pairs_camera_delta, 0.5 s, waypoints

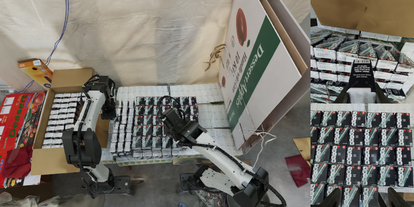R 92 97 835, -2 -9 100, 100 -4 2, 67. L -225 64 904, 1 49 87, -19 -86 48, 32. Camera 967, 0 -49 -87

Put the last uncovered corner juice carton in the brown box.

R: position x=+0 y=+0 z=+0 rotation rx=+0.0 ry=-0.1 rz=+0.0 grip=+1 | L: position x=-196 y=-75 z=+36 rotation rx=+4.3 ry=+0.7 rz=+7.4 grip=-6
